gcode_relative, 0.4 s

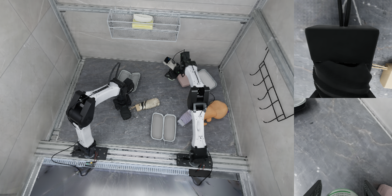R 584 -144 75, 35 55 -76, 86 -51 2, 60. L 283 144 54, -2 0 -100, 47 -88 -1, 48. Camera -180 -24 985, 51 2 -86, 7 -100 2

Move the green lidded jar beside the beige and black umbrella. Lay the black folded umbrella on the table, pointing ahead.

T1 G91 G1 X-0.3 Y0.8 Z9.5 A0.1 B-0.3 C0.2 S18.5
T2 G91 G1 X0.4 Y-0.1 Z-0.7 A0.0 B0.0 C0.0 S4.2
